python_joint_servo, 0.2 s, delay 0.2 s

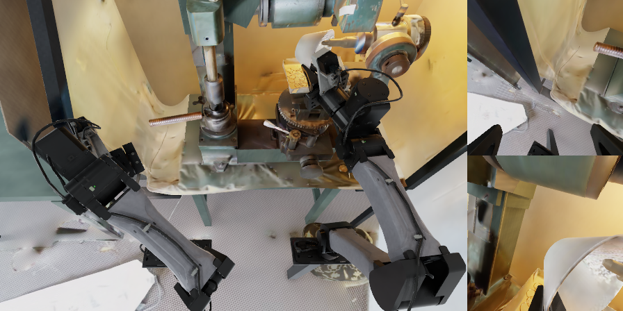R joints 5 56 55 8 -20 -18, 346 -137 412, 90 43 10, 38 -86 33, 6. L joints 51 47 82 -83 16 17, 138 334 322, 61 33 -72, 47 -88 0, 92. Camera -155 38 823, 53 1 -85, -1 -100 -2
right.servo_j([0.093, 0.977, 0.957, 0.136, -0.353, -0.319])
right.gripper.move(0.006)
left.servo_j([0.897, 0.815, 1.433, -1.443, 0.283, 0.298])
left.gripper.move(0.092)

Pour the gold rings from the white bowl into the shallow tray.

right.servo_j([0.050, 1.033, 1.192, -0.302, -0.391, -0.673])
right.gripper.move(0.005)
